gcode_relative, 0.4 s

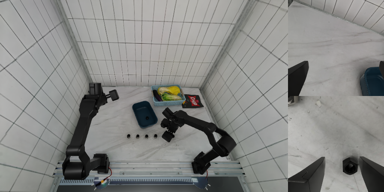R 215 -147 50, 0 3 -100, 79 -61 -2, 41. L 354 299 290, 77 -2 -64, 21 -94 28, 85. Camera -143 68 880, 66 -2 -75, 0 -100 2

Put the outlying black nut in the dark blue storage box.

T1 G91 G1 X-4.8 Y-21.6 Z-6.8 A0.5 B-0.7 C0.2 S40.8
T2 G91 G1 X0.0 Y0.0 Z0.0 A0.0 B0.0 C0.0 S85.9
